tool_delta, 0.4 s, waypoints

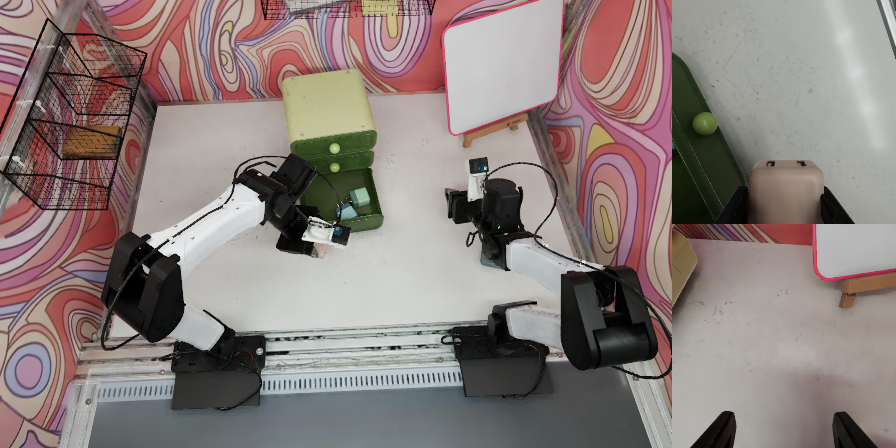R 280 832 534, -15 50 85, 98 1 17, 58. L -60 814 385, 39 92 -3, -30 10 -95, 41. Camera 933, -2 88 47, 100 2 0

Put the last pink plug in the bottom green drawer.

R500500500499501499501 L482422479522488479484
